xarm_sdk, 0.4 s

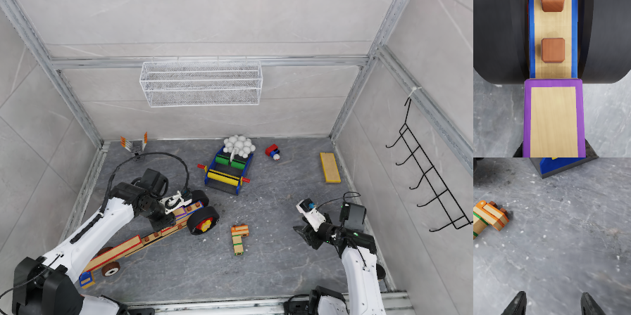R 243 -277 132, 55 48 -68, 65 -76 -1, 45. L 276 162 132, 14 -24 -96, -85 -52 1, 31. Camera -67 -30 912, 61 -4 -79, -5 -100 2
right.set_servo_cartesian([243.4, -277.4, 132.3, -179.3, -47.2, 40.4])
right.set_gripper_position(424)
left.set_servo_cartesian([275.9, 162.0, 132.3, 179.6, -16.2, -58.6])
left.set_gripper_position(297)

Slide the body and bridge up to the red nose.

right.set_servo_cartesian([243.6, -277.5, 132.4, -179.3, -47.2, 40.4])
right.set_gripper_position(428)
left.set_servo_cartesian([281.6, 161.3, 128.5, 180.7, -21.5, -59.5])
left.set_gripper_position(0)
